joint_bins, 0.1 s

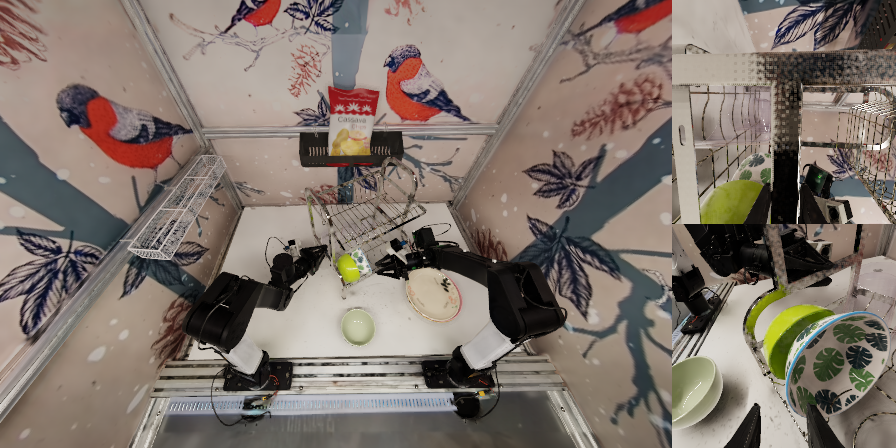R joints 10 99 55 -23 -69 -55, 299 -91 133, -4 95 -32, 98 -3 -19, 30. L joints -18 98 26 66 27 -87, 372 108 146, 71 -70 -10, 6 -8 100, 19. Camera -48 62 797, 64 0 -77, -1 -100 -1

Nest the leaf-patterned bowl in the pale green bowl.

131 128 126 136 129 134 87 128 128 128 128 128 128 15
